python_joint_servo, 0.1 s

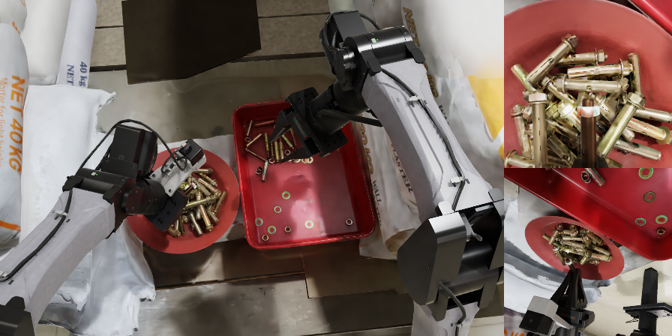R joints 9 119 119 -84 -35 69, 394 -95 299, -2 59 -81, -85 -43 -29, 35. L joints -19 102 69 -34 13 26, 371 97 176, 28 -32 -90, -75 -66 0, 9. Camera 52 -21 934, 44 -3 -90, -10 -99 -2
right.servo_j([0.162, 2.073, 2.069, -1.464, -0.613, 1.202])
right.gripper.move(0.035)
left.servo_j([-0.331, 1.780, 1.205, -0.595, 0.221, 0.461])
left.gripper.move(0.009)

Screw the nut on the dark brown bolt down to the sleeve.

right.gripper.move(0.036)
left.servo_j([-0.333, 1.789, 1.185, -0.568, 0.221, 0.461])
left.gripper.move(0.000)
